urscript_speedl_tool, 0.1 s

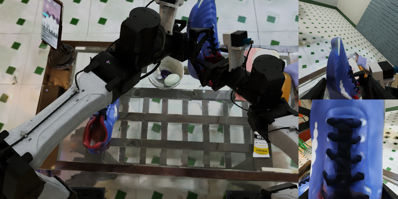R 115 666 366, -63 25 73, 77 34 54, 82. L 75 564 383, 74 33 58, 67 -41 -62, 73. Camera 869, -5 94 35, 100 5 0

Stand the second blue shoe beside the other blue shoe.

speedl(in_tool([-0.052, -0.086, 0.007, -0.24, -0.33, 0.12]), a=5) # right
rq_move(145) # right
speedl(in_tool([0.005, -0.060, -0.128, 0.09, 0.03, -0.05]), a=5) # left
rq_move(54) # left
